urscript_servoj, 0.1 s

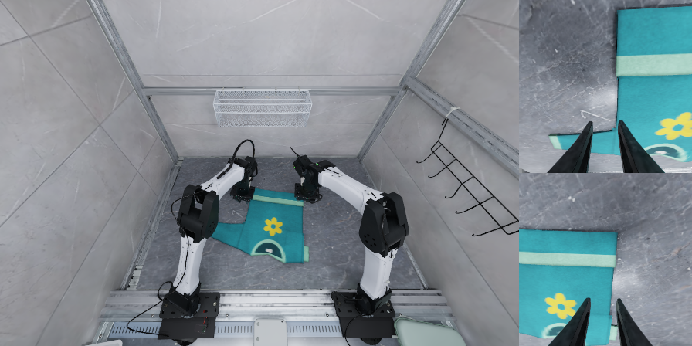R joints 26 116 97 -63 3 31, 383 -136 98, 14 1 -99, -12 -99 -2, 33. L joints -25 128 108 -71 -1 -12, 395 136 62, -1 2 -100, -20 -98 -1, 33. Camera -47 64 799, 64 0 -77, 0 -100 0
servoj([0.4454, 2.0204, 1.6878, -1.1012, 0.0556, 0.5471]) # right
rq_move(165) # right
servoj([-0.4335, 2.2345, 1.8830, -1.2402, -0.0190, -0.2035]) # left
rq_move(166) # left

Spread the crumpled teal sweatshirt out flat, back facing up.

servoj([0.4376, 2.0662, 1.6487, -1.1261, 0.0173, 0.5780]) # right
rq_move(163) # right
servoj([-0.4539, 2.2792, 1.9530, -1.2709, -0.0060, -0.2558]) # left
rq_move(162) # left
